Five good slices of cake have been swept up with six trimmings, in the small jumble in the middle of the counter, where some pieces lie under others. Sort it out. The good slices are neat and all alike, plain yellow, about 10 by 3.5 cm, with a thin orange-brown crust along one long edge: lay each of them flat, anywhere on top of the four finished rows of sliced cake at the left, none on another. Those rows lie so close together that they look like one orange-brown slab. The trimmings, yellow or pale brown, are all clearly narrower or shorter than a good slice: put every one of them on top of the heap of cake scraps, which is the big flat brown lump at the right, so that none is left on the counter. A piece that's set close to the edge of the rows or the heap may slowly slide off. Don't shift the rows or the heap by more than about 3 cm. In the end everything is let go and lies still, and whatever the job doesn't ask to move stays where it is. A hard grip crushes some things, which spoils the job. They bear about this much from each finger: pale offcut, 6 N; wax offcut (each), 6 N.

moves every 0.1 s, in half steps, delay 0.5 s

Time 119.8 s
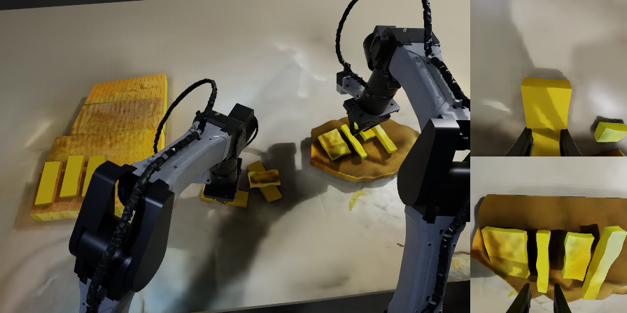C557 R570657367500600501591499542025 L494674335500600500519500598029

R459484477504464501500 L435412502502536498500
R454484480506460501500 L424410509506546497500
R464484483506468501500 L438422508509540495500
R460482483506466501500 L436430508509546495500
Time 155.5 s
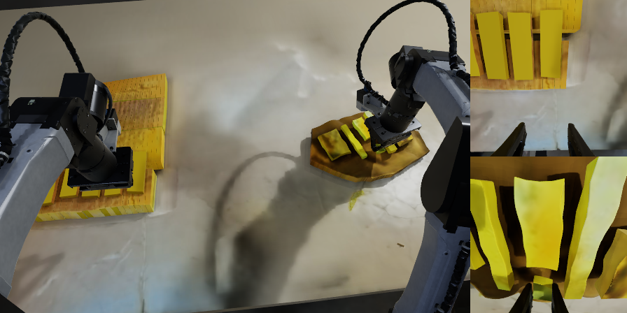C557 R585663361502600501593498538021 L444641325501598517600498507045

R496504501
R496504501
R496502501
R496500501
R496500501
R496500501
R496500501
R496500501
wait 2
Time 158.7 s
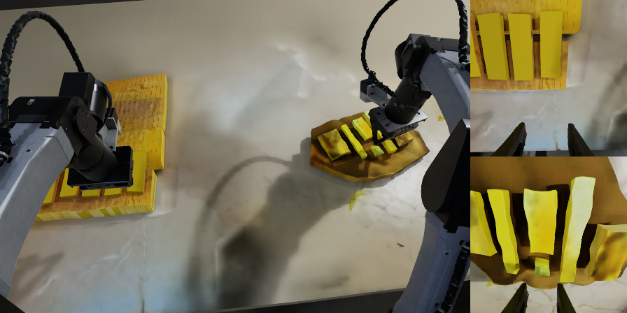C557 R584655359501600502593498538031 L444640325501598518600498507045

R498482482512500498500
R499478478514500498500
R498470482517500496500
R498470486517500496500
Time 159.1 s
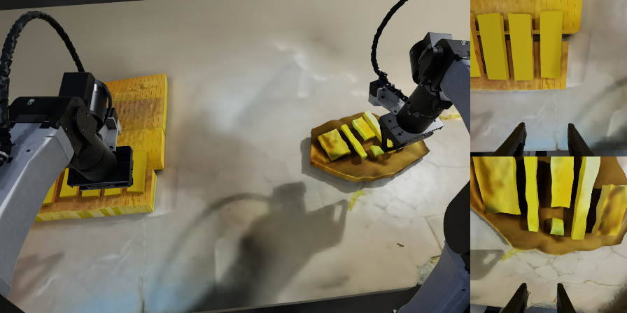C557 R583645349502600508593495538031 L444640325501598518600498507045

R498474488514500498500
R500478486510500497500
R500480486510500497500
R498480488510500497500
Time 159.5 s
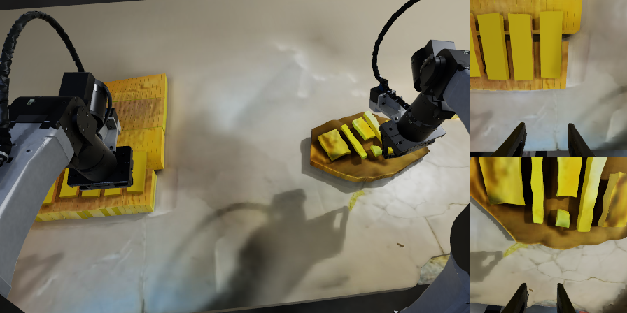C557 R582645344502599510593494537031 L444640325501598518600498507045

R499480492510500497500
R500480498510500497500
R502482500510500497500
R502484500508500497500
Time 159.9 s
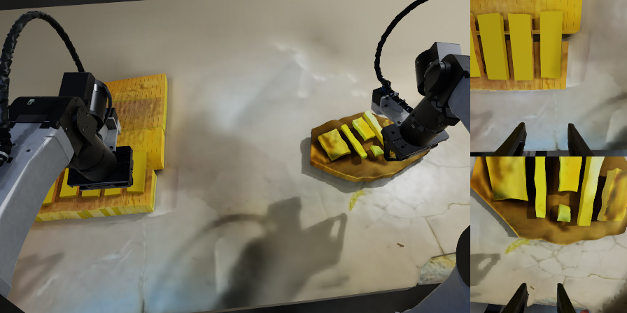C557 R582644342503599513593493537031 L444640325501598518600498507045

R500484498508500497500
R500482498508500497500
R502484498508500497500
R502482498508500497500
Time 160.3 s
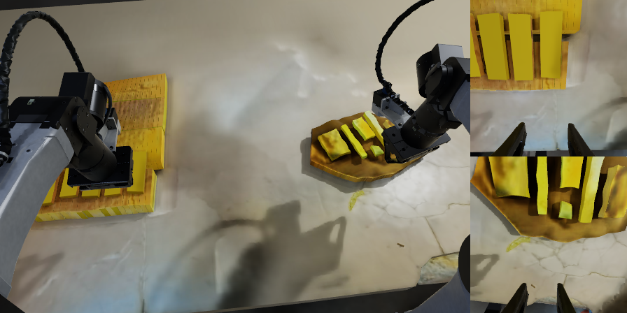C557 R582643341503599513592492537031 L444640325501598518600498507045

R502482498508500497500
R502482498508500497500
R502484498508500497500
R502482498508500497500
R500484500508500499500
R502488500506500499500
R502490500
R500490500
R500490500
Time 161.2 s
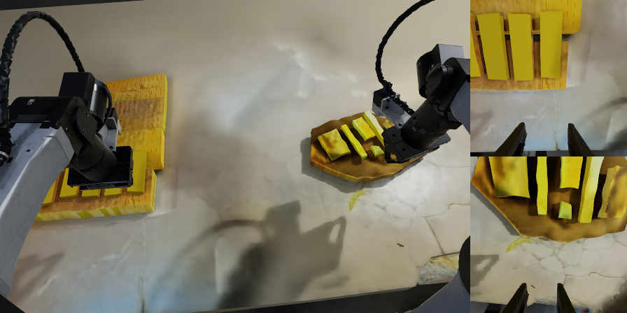C557 R582643341503599514592492537031 L444640325501598518600498507045

R500490500
R500490500
R500490500
R500492500
R500494502
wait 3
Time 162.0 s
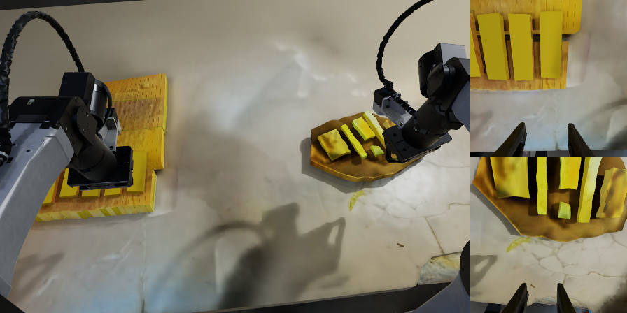C557 R582642341503599515592491537031 L444640325501598518600498507045

hold
hold
hold
hold
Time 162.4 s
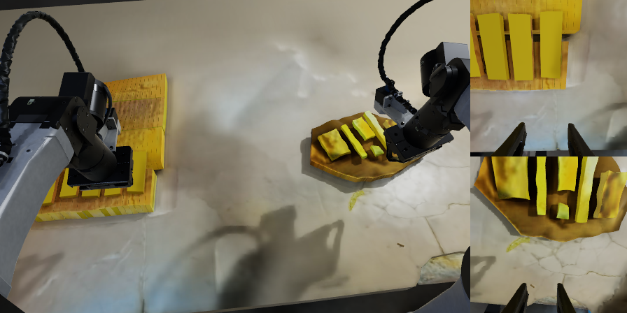C557 R582641341503598517592491537031 L444640325501598518600498507045

hold
hold
hold
hold
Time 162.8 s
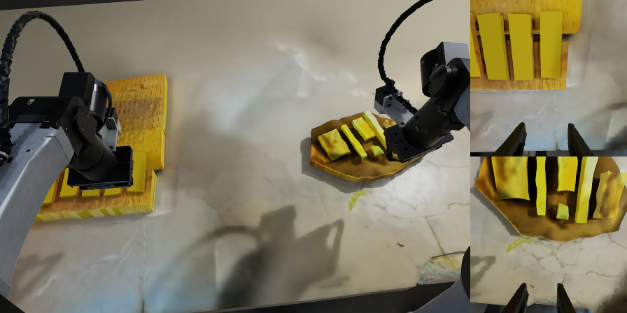C557 R582641341503598517592490537031 L444640325501598518600498507045

hold
hold
hold
hold
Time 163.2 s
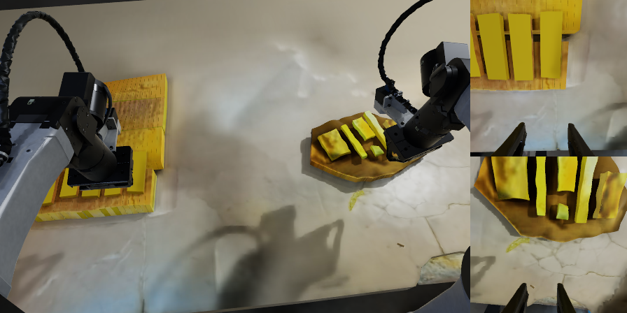C557 R582641341503598517592490537031 L444640325501598518600498507045

done
